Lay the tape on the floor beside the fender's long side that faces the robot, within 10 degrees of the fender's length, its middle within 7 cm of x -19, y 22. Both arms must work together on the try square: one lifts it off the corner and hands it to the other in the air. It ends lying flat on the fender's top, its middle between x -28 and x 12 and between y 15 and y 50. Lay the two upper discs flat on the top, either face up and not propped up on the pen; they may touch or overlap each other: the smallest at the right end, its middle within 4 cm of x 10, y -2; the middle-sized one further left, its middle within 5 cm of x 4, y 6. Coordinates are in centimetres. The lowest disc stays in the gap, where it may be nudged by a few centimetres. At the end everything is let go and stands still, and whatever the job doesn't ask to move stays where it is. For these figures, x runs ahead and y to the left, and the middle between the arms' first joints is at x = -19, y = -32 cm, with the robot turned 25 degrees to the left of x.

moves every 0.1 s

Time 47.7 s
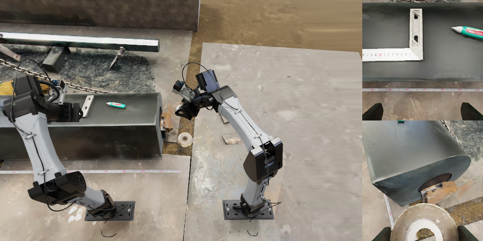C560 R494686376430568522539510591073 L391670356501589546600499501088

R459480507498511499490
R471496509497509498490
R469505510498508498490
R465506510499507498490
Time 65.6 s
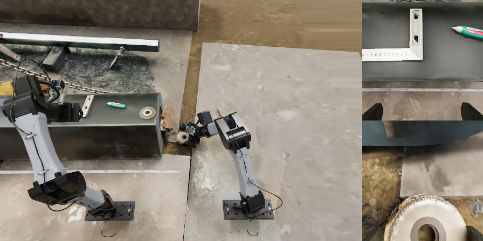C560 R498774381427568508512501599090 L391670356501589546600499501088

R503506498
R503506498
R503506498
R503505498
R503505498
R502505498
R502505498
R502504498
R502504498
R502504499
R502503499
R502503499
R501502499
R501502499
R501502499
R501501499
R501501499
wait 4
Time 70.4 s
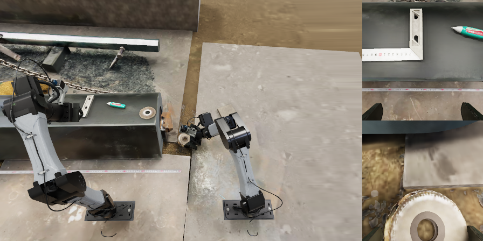C560 R501777379429570507513503599092 L391670356501589546600499501088

R497495504
R498495504
R498495504
R498495504
R498496504
R498496504
R498496504
R498496503
R498496503
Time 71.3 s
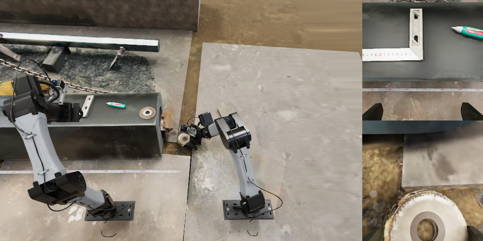C560 R501777379429570508513503599092 L391670356501589546600499501088

R498496503
R498496503
R498496503
R499496502
R499497501
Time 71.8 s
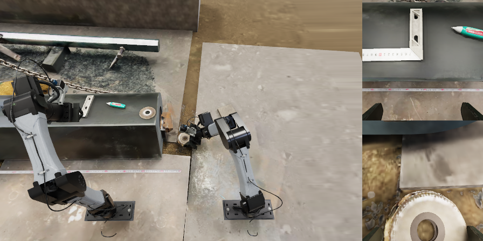C560 R501776380429570508514502599092 L391670356501589546600499501088

R499497500
R499497500
R499497500
R499497500
R499497500
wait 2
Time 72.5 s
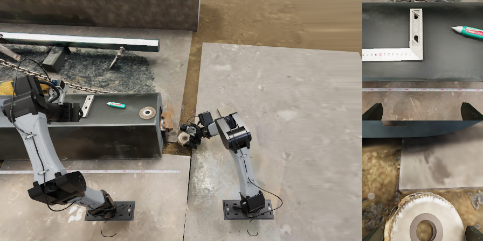C560 R500775380429570509514501599092 L391670356501589546600499501088

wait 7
R500501501
R499501504
R499502504
R501503501
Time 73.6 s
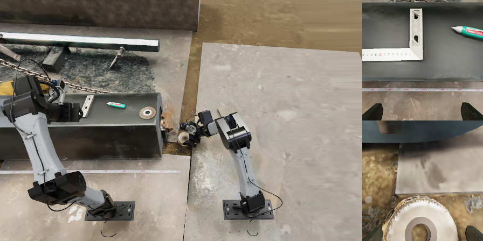C560 R499774382428569509513500599092 L391670356501589546600499501088

R502506497
R502507497
R503508496
R503510495497500499500
R503509495
R503509496
R502509497
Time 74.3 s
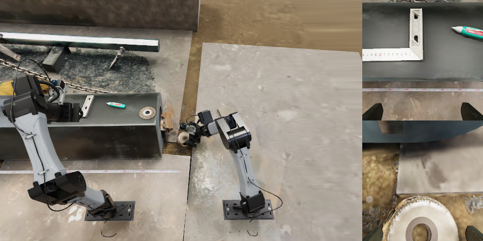C560 R499774382428569509513500599092 L391670356501589546600499501088

R502509497
R502509497
R503509496
R503509496
R502509497
R502508497
R502506497
R502503499
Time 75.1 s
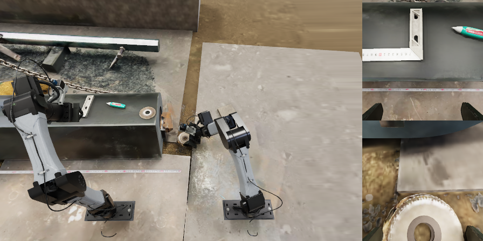C560 R500776381429570508513502599092 L391670356501589546600499501088

hold
hold
R500501499500500500460
R500501499500500500460
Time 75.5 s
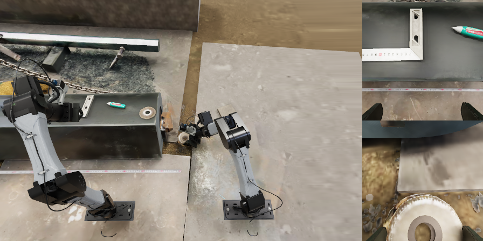C560 R500776381429570508513502599083 L391670356501589546600499501088

R501501500500500500460
R501501500500500500460
R500501500500500500460
R499495502501500500490
R498490504503500501490
R497482508504500501490
R497474511506500502490
R496470513507500502490
R495466515508500503490
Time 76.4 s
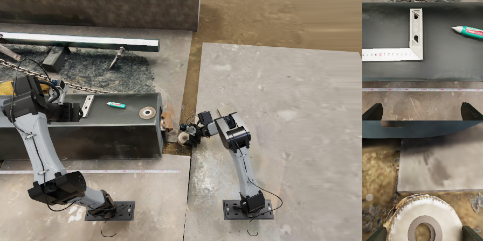C560 R500776381428569508512502599083 L391670356501589546600499501088

R495467514508500503490
R496470513507500502490
R497473511506500502490
R497475511506500502490
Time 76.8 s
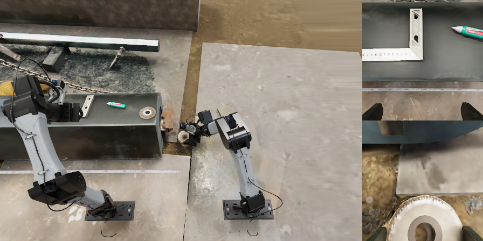C560 R499774382428569509512500599083 L391670356501589546600499501088

R496475511506500502490
R496475510506500502490
R497478509505500502490
R499486506503500501490
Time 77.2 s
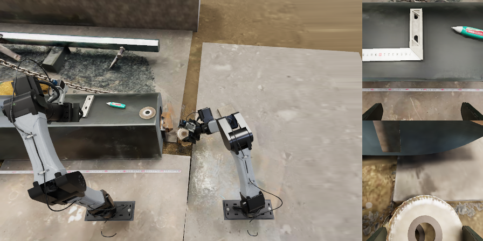C560 R498768384427567512512496599083 L391670356501589546600499501088

R500496501
hold
hold
R504493498
R508484497
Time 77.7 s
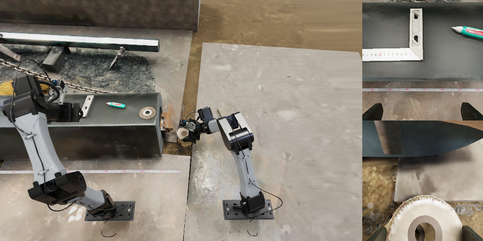C560 R499767384427567511512496599083 L391670356501589546600499501088

R513465496
R518451495501501501490
R518440494501503502490
R514436492500504503490
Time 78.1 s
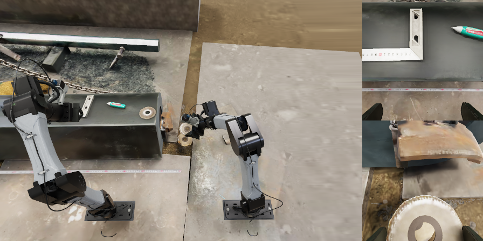C560 R503749383427567513514495599083 L391670356501589546600499501088

R506435490497506504490
R501436490495509505490
R498437492494511505490
R496437493493512505490
